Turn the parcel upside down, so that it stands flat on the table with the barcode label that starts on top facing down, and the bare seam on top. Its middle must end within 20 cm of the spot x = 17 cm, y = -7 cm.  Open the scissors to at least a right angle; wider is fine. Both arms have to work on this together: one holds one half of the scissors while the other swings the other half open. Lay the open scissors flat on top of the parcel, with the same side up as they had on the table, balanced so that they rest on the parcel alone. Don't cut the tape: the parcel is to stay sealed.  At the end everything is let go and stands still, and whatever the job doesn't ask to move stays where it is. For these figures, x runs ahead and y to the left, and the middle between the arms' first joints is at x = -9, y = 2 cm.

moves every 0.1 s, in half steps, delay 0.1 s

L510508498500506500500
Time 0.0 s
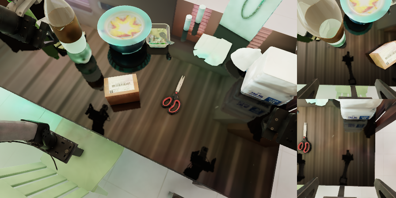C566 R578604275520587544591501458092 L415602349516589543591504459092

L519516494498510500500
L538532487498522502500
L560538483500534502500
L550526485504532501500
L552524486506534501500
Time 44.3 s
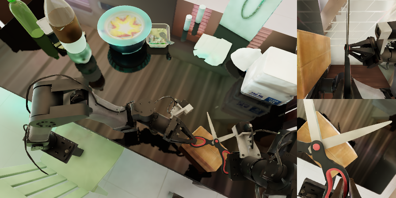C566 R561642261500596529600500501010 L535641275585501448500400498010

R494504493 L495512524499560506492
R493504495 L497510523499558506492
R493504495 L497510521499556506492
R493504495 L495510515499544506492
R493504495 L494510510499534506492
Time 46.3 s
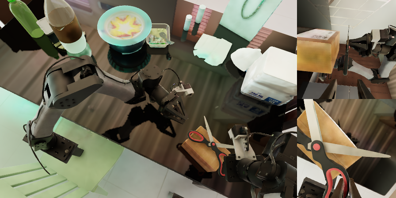C566 R560647259498597526600502501010 L529644294566504425509400502034

R503522505 L489458513509486486500
R503524505 L489460513507486486500
R503520505 L489456515509486486500
R504516507504496499492 L492456510509490486500
R503516505 L495460505509492486500
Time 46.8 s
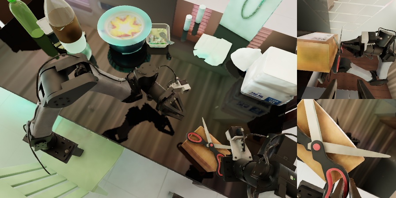C566 R560652259498597526600502502010 L528642296570504429508400502034

R503518505 L494464501507494486500
R503514503 L494466501508494488500
R503510503 L494466501508494488500
R503508503 L496466501508494488500
R503508503 L496470501508494488500
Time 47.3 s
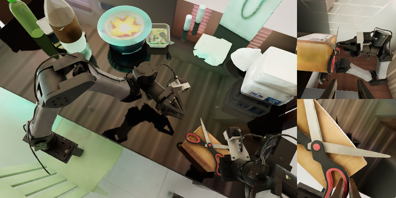C566 R560654260497596527600502504010 L527641297571504430507400501034

R502506502 L498478500506496490500
R502504502 L500492500503498495500
R502504502
R502504502
R502504502
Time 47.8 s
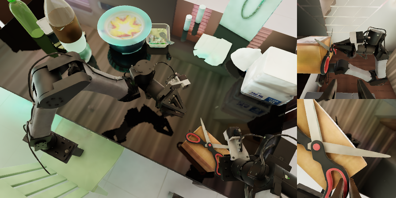C566 R560654260497596527600502504010 L527637297573503431502400498034

R502504502
hold
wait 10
R500500498498500498514
R500500498498500498514
R500500498498500498511
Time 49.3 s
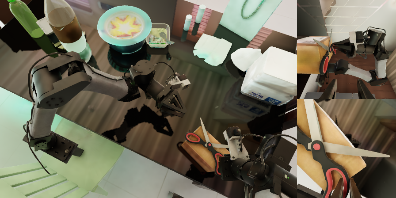C566 R561655260497596528600501505016 L527637297573503431502400498034

R497502495
R496502493
R496502493
R498494492
R498490492
R499466494
R499444494
R499414496
R499396494
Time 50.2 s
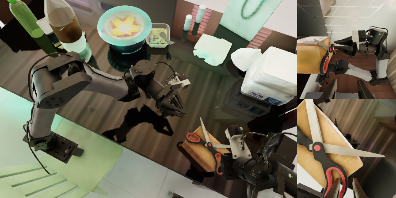C566 R561651261498596528600501505022 L527637297573503431502400498034

R493410487496502501519
R490430482495502503519
R487460478493502504510
R487476480493502504500
R491484486
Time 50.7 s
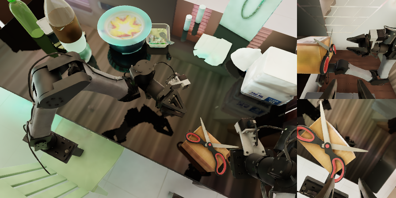C566 R562638262498596529600500504040 L527637297573503431502400498034

R493484489
R496482493
R496482493
R497484495
R497492495
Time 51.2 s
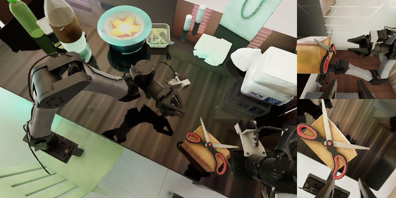C566 R561637261497596528600502504040 L527637297573503431502400498034

R499496496
R502496498
R502496500
R502496502
hold
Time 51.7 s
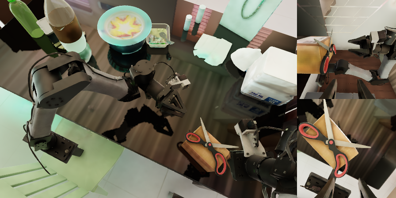C566 R560636260497596527600502504040 L527637297573503431502400498034

hold
hold
hold
hold
hold
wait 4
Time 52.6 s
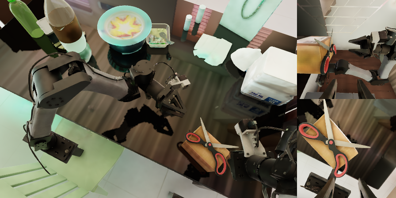C566 R560636260497596527600502504040 L527637297573503431502400498034

hold
hold
hold
hold
hold
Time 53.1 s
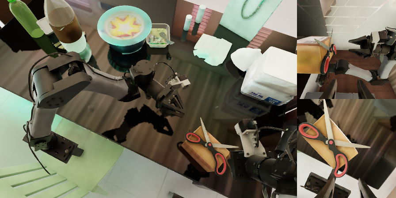C566 R560636260497596527600502504040 L527637297573503431502400498034

done
